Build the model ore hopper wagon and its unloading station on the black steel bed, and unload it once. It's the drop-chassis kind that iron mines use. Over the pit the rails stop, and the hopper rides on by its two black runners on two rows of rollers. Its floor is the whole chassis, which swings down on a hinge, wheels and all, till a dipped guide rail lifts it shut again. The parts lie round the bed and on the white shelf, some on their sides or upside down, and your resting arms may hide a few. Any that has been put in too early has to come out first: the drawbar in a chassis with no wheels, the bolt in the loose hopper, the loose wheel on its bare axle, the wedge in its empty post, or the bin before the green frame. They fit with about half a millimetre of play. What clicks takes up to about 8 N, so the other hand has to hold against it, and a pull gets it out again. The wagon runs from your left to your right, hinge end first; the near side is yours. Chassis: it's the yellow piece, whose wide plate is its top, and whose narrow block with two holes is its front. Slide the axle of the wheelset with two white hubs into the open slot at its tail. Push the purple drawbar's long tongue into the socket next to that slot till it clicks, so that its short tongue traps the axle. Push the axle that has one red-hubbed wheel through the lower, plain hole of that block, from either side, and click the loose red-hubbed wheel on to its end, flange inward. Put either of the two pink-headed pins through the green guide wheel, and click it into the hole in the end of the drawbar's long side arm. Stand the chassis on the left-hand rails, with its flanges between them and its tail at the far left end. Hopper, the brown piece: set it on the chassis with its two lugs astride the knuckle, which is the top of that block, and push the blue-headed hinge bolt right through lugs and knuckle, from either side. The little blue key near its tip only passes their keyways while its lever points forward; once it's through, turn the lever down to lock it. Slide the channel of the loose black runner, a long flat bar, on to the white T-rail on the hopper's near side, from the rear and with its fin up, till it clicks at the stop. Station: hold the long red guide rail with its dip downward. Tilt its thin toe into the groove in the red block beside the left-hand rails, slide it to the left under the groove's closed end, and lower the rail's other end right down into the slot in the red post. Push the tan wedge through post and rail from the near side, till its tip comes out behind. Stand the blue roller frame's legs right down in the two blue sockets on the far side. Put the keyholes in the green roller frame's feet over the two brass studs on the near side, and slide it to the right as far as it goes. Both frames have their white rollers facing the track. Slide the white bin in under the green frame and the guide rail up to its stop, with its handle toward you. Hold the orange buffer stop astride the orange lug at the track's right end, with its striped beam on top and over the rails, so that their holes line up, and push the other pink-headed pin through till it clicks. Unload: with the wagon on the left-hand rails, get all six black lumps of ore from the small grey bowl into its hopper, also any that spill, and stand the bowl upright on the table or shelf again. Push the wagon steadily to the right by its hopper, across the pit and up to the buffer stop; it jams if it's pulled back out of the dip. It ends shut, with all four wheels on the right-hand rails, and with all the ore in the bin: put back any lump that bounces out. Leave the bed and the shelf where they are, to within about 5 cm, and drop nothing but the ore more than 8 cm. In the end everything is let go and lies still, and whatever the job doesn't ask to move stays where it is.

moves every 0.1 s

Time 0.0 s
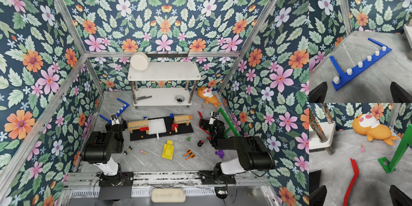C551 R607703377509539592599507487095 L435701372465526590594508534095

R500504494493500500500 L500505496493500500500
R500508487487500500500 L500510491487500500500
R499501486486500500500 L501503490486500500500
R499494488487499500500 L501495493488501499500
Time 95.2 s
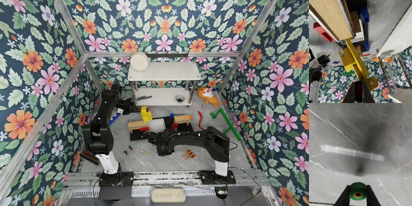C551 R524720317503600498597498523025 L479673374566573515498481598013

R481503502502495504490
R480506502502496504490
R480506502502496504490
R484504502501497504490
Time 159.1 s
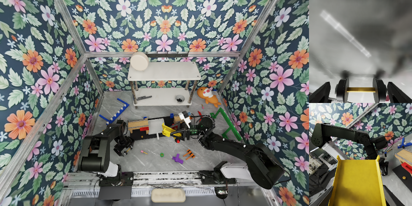C551 R528662330400499492493560580068 L461723324521596484563499577086

L501501503
L501501503
L501501502
hold
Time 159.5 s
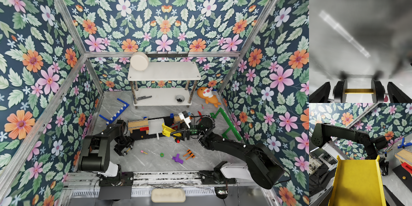C551 R528662330400499492493560580068 L462723325522596485563498578086

hold
hold
hold
hold
L500500499500501500463
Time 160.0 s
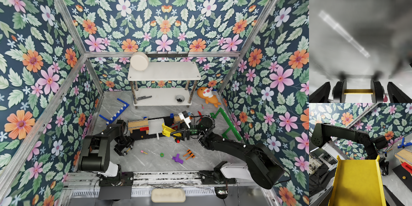C551 R528662330400499492493560580068 L462723325522596485563498578077

L500499499500500500463
L500499500500500500480
L500499500500500500485
L500499500500500500485
L500499500500500500485
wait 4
L499491493496499502490
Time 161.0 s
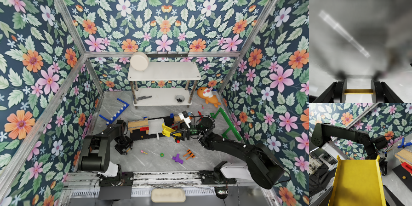C551 R528662330400499492493560580068 L462723325522596484563498578065

L497482486493497503490
L496474481491495504490
L494469482491494506490
L495462491497492508490
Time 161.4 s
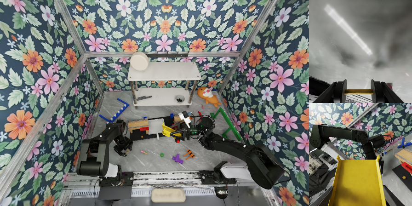C551 R528662330400499492493560580068 L462717320520595478560505580065

L496456498503490510490
L497457504507490510490
L497455504509488509490
L496455502509487509490
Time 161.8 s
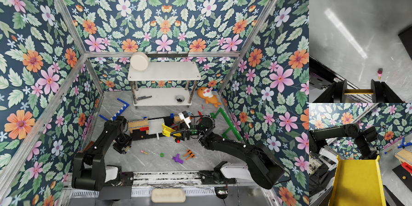C551 R528662330400499492493560580068 L463704321516598488553502585065

L495457501509487508490
L497455501512487507490
L498454500513486505490
L498458500513487504490
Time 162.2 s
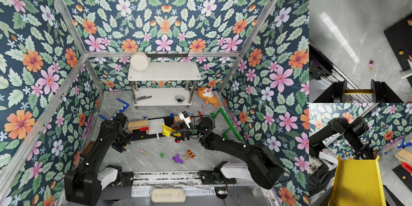C551 R528662330400499492493560580068 L463691321512599502544493590065

L504461509515490500490
L510464516517493496490
L519472527519500492490
L525478536520504488490
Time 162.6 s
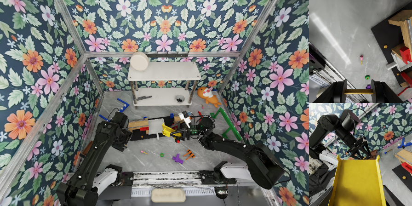C551 R528662330400499492493560580068 L467683323515598514540481590065

L530484543520509486490
L534485548521512484490
L536486548522516484490
L537486547523518484490
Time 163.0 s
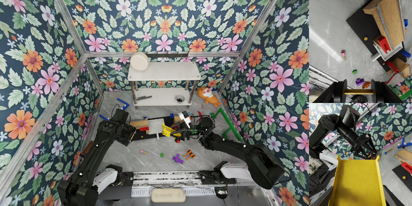C551 R528662330400499492493560580068 L475680333530592526543463582065

L537486545524519485490
L536484544524519485490
L536481542525519486490
L535478541526519486490
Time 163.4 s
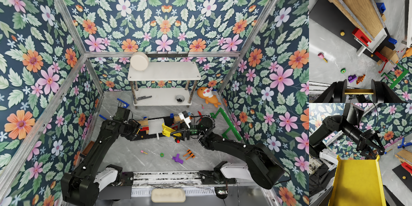C551 R528662330400499492493560580068 L483679342546583533549446569065

L534476538527520487490
L533475537528520487490
L532473534529520487490
L531472532530520487490
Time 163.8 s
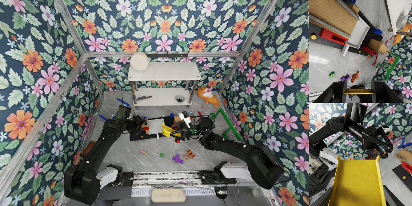C551 R528662330400499492493560580068 L491677349560571537551431551065

L530469530531520488490
L529468528531519488490
L528466525532519488490
L527466522532519489490
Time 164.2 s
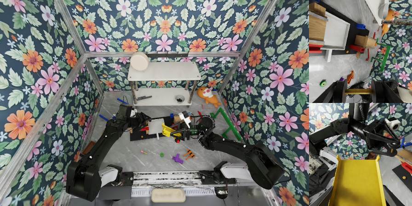C551 R528662330400499492493560580068 L497673354572558539550419529065

L526465520533519489490
L525464518534519489490
L523464515534519490490
L522464512535519490490
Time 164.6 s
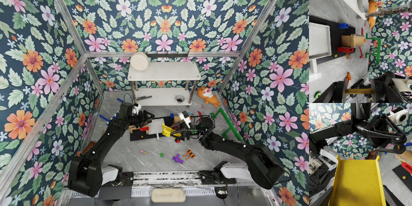C551 R528662330400499492493560580068 L503669357582544537546411506065

L520464507535519490490
L519466503536519490490
L517467495536519490490
L516468489536519490490
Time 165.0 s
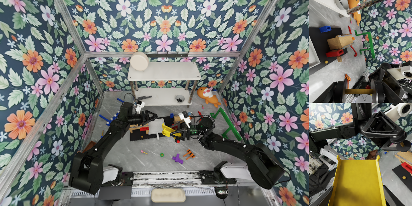C551 R528662330400499492493560580068 L507665356590531532538410481065

L514472478535520490490
L513473470536520490490
L510475461535519490490
L507474460534518490490
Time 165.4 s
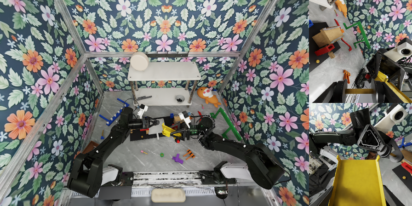C551 R528662330400499492493560580068 L511667346596521520527412461065

L505474465532515490490
L504473472531513490490
L504474476530511491490
L503473480529509492490
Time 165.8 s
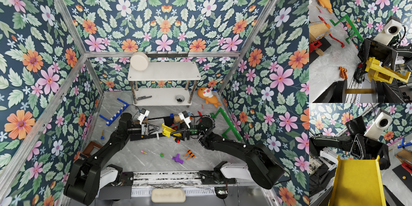C551 R528662330400499492493560580068 L512666337598513512517418446065

L503472484530507492490
L504473487530506492490
L504474489529505493490
L503476492527504493490
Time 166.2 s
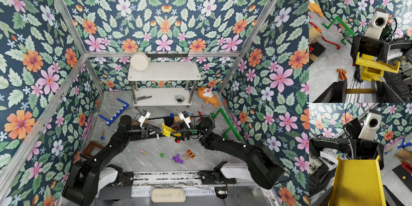C551 R528662330400499492493560580068 L513663333599508508511425434065

L504478493524503494490
L505481494521503495490
L507483494518503495490
L504484497517501495490
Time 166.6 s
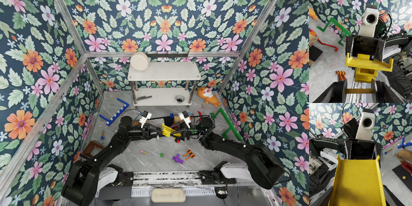C551 R528662330400499492493560580068 L515662331600506505507430429065

L502485499515500495490
L500486501514499496490
L500486502513499496490
L500486502513499496490
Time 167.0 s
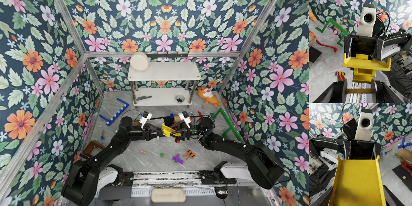C551 R528662330400499492493560580068 L515662331600505504506432427065

L500486502513499496490
L500487502512499497490
L500490502509499497490
L500492501506499498490
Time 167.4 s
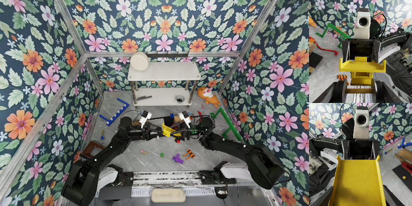C551 R528662330400499492493560580068 L515660331600502505505438422065

L500494501504499499490
L500497500
hold
hold
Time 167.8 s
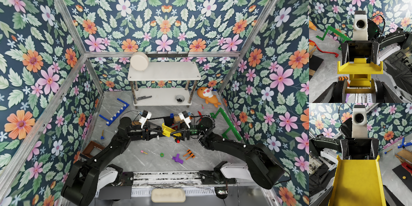C551 R528662330400499492493560580068 L515659331600502505505440420065

hold
hold
hold
hold
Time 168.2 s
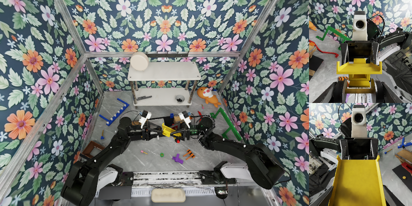C551 R528662330400499492493560580068 L515659331600502505505440420065

hold
hold
hold
hold
